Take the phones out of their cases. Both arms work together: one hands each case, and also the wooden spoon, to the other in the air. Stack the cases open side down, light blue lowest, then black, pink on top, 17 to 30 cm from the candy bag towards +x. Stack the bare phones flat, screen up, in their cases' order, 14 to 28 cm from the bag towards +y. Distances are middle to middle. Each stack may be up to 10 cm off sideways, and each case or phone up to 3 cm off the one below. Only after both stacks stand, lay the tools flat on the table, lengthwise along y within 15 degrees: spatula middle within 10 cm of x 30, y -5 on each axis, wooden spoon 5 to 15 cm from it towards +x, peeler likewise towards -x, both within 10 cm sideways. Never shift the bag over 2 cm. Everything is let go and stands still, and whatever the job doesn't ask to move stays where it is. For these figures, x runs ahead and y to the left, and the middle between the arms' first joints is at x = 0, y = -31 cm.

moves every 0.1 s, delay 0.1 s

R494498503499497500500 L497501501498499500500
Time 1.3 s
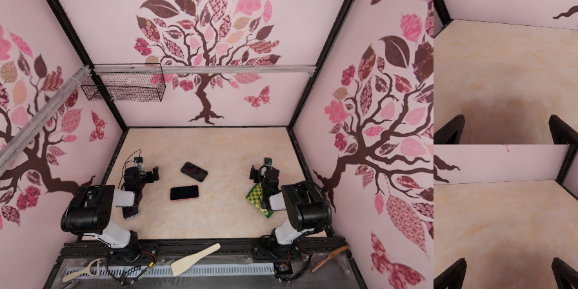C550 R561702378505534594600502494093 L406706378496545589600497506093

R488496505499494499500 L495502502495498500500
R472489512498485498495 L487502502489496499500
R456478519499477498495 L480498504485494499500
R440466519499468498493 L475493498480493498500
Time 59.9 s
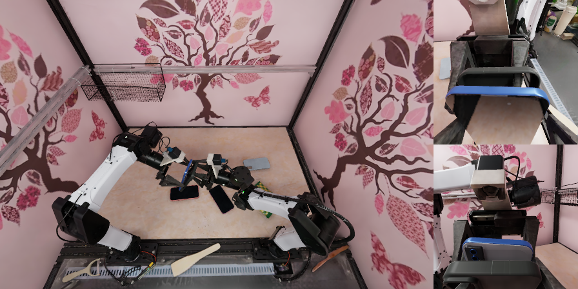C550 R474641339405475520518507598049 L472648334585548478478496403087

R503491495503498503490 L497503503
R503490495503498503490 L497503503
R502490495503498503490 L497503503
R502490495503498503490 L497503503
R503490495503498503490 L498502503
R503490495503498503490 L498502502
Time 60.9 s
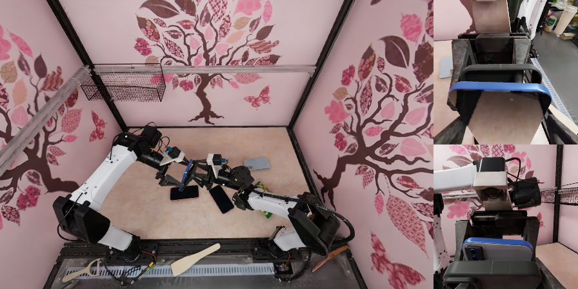C550 R474641339405475520518507598049 L471649334585548478478495403087

R503490495503498503490
R502490495503498503490
R502490495503498503490
R502490495503498503490
R502490495503498503490
R502490495503498503490
R502490495503498503490
R502491495503499503490
R502492496502499503490
R502494497
R501496498
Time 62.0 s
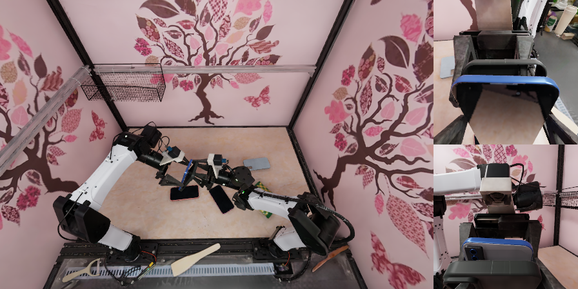C550 R474639338405473518518506598049 L471648335585548479478495403087

R501497498
R501498498
R501499499
R501499498
L500501500500500501460
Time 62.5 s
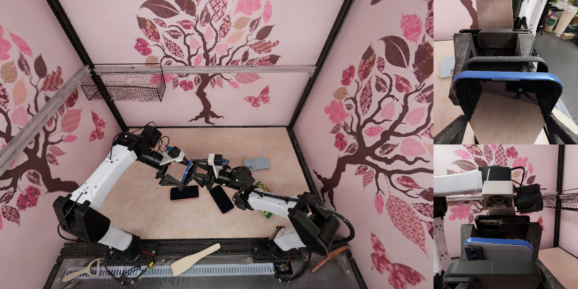C550 R474639338406472518517505598049 L471649335585548479478495403087

L500501500500500501460
L500501500500500501460
L500501500500500500460
L500501500500500500460
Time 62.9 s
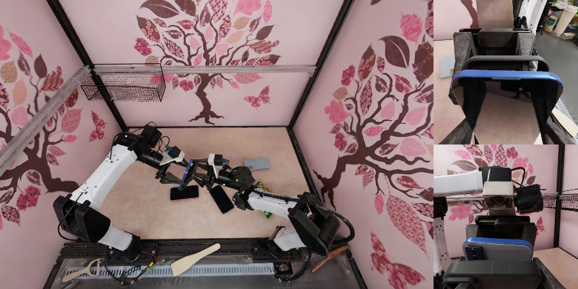C550 R474639338406472518517505598049 L471649335585548479478495403070

R505502498
R509504497
R517510499500500498490
R525517500500501497490
R523523516499505489490
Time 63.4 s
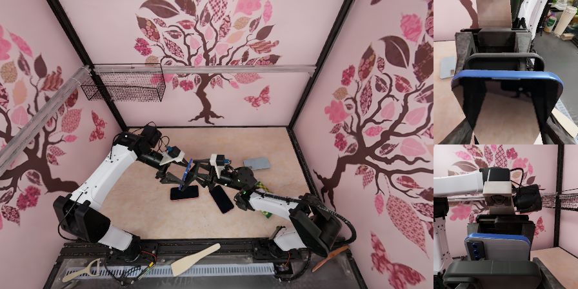C550 R477639338406472518518505598049 L471648335585548478478495403070

R516530530498507480490
R512540541494508471490 L501498499
R512546546491508465490 L501498498
R519549539489506463490 L501498498
